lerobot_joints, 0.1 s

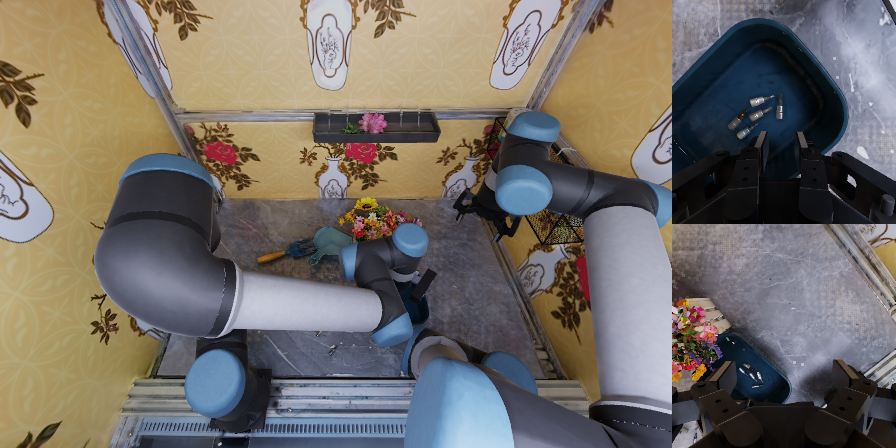R joints -205 -116 116 -89 -91 17, 329 -310 317, -1 -1 -100, -67 -74 1, 85. L joints -256 -82 121 -129 -90 52, 246 -112 108, 0 1 -100, -79 62 0, 25. Camera -120 36 880, 64 2 -77, 1 -100 -2
{"right_j1.pos": -204.6, "right_j2.pos": -116.4, "right_j3.pos": 115.7, "right_j4.pos": -89.0, "right_j5.pos": -90.6, "right_j6.pos": 17.3, "right_grip.pos": 100, "left_j1.pos": -255.7, "left_j2.pos": -82.0, "left_j3.pos": 120.7, "left_j4.pos": -128.6, "left_j5.pos": -89.8, "left_j6.pos": 52.5, "left_grip.pos": 30}

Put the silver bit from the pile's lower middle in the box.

{"right_j1.pos": -204.6, "right_j2.pos": -116.4, "right_j3.pos": 115.7, "right_j4.pos": -89.0, "right_j5.pos": -90.6, "right_j6.pos": 17.3, "right_grip.pos": 100, "left_j1.pos": -255.5, "left_j2.pos": -82.3, "left_j3.pos": 120.6, "left_j4.pos": -128.3, "left_j5.pos": -89.8, "left_j6.pos": 52.6, "left_grip.pos": 30}
